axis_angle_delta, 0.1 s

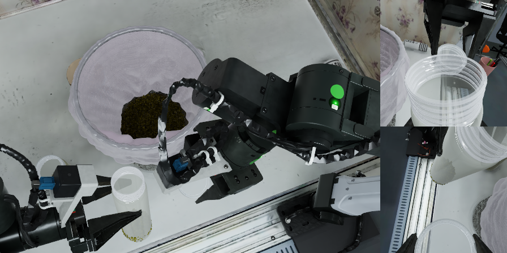R 107 -35 297, -8 62 -78, 99 12 -1, 50. L 115 69 294, -4 -97 -23, -97 -2 25, 49. Camera 13 9 835, 31 -12 -94, -35 -94 0

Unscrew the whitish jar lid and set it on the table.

right position: 2.2 -3.2 -3.9; rotation: -0.21 -0.26 -0.94 25.7; gripper: 0.9
left position: 0.2 -0.8 2.4; rotation: 0.16 0.98 0.08 26.5; gripper: 0.7
